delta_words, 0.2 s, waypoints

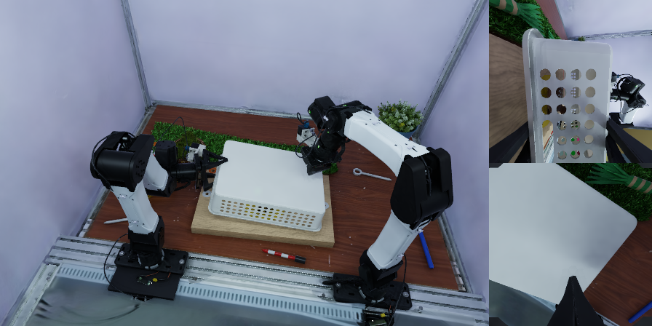R 203 703 673, -19 97 16, 92 12 37, 0. L -59 753 725, 96 12 24, 13 -99 -3, 81. Camera 882, 1 71 71, 100 -1 0

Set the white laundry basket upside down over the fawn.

R down 25 tipaway 0 L right 3 down 14 near 4 tipnear 1 cw 1 close 42
